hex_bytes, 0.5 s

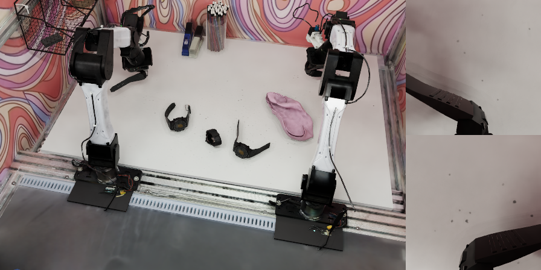R 383 982 1149, -25 90 35, 95 17 25, 16. L -213 982 1144, 13 90 43, 98 -17 6, 16. Camera 1053, 0 76 65, 100 0 0

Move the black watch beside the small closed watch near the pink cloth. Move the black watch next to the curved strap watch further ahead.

6E983397181979E836FFF75E7AA8DA81E7B87F1FFF
